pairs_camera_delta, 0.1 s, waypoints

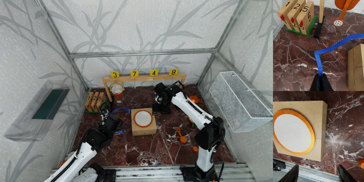R 147 159 765, -20 66 72, 98 7 20, 63. L -172 203 719, -17 -10 98, 95 -27 14, 7. Camera 869, -3 -65 -76

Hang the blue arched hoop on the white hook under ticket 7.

R: position x=-1 y=+0 z=-1 rotation rx=+0.8 ry=+0.3 rz=-0.1 grip=+1 | L: position x=+13 y=-50 z=-24 rotation rx=+9.5 ry=-3.3 rz=+5.9 grip=-7
